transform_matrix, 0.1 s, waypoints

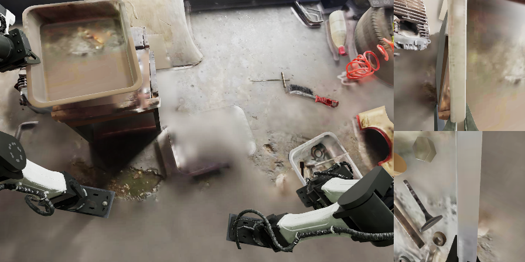R 160 -503 150, -1 -38 -93, -58 76 -31, 6. L 317 425 468, 35 -16 -92, 43 -85 31, 6. Camera 21 0 1057, 31 -4 -95, 18 -98 10
right matrix: -0.817 -0.577 -0.008 0.160 -0.532 0.757 -0.380 -0.503 0.225 -0.306 -0.925 0.150; gripper: 0.006
left matrix: 0.833 0.426 0.353 0.317 0.503 -0.848 -0.165 0.425 0.229 0.315 -0.921 0.468; gripper: 0.006

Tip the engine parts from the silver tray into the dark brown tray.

right matrix: -0.841 -0.541 0.018 0.171 -0.482 0.734 -0.478 -0.526 0.245 -0.410 -0.878 0.166; gripper: 0.000
left matrix: 0.823 0.386 0.417 0.324 0.495 -0.848 -0.191 0.419 0.280 0.364 -0.888 0.479; gripper: 0.000
